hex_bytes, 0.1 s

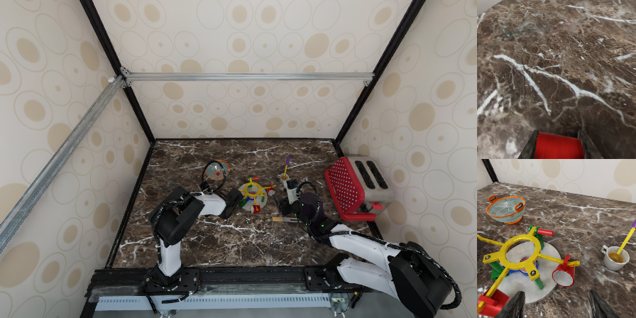R 189 749 420, -45 39 80, 88 7 46, 60. L -153 850 439, -59 57 57, 75 12 66, 34. Camera 885, 1 77 63, 100 -1 0

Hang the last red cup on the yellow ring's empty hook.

8008008008008008005A881A83E7CC7AB75C77BB5D
